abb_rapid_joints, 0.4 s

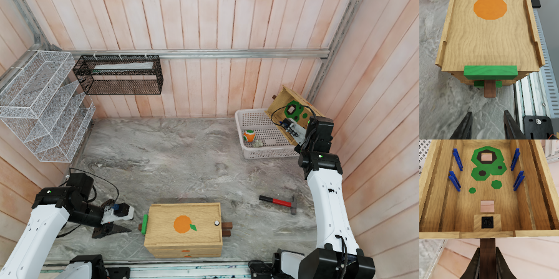R joints -11 71 69 -29 17 -65, 366 -430 296, 75 -44 -50, 27 -48 84, 16. L joints 2 56 49 -84 45 92, 125 189 166, 0 -71 -71, -100 0 0, 33. Camera -119 -62 882, 63 -1 -77, -2 -100 0
T_ROB_R: MoveAbsJ [-11.3,71.0,69.1,-28.9,16.6,-64.8], vmax, fine, tool0;
T_ROB_R: g_MoveTo 15.9;
T_ROB_L: MoveAbsJ [1.7,56.2,48.8,-83.5,45.2,92.3], vmax, fine, tool0;
T_ROB_L: g_MoveTo 33.3;

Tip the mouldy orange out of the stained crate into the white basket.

T_ROB_R: MoveAbsJ [-10.7,73.9,84.0,-48.7,1.2,-57.4], vmax, fine, tool0;
T_ROB_R: g_MoveTo 0.0;
T_ROB_L: g_MoveTo 34.4;
